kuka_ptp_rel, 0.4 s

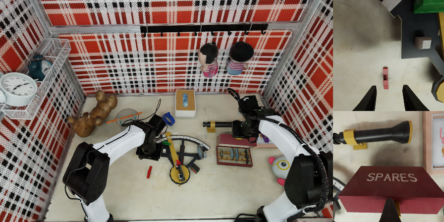R joints 7 91 72 -52 3 11, 359 -275 144, 33 -2 -94, -10 -99 -1, 0. L joints -32 100 71 -56 0 -20, 283 124 84, 7 -4 -100, -22 -98 2, 35. Camera -124 52 898, 64 0 -77, -1 -100 -1

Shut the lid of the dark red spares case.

R: PTP_REL {A1 2.30, A2 -9.12, A3 -11.69, A4 2.30, A5 0.83, A6 2.23}
L: PTP_REL {A1 3.99, A2 7.86, A3 13.82, A4 5.93, A5 3.32, A6 12.87}
L: GRIP(36.0)
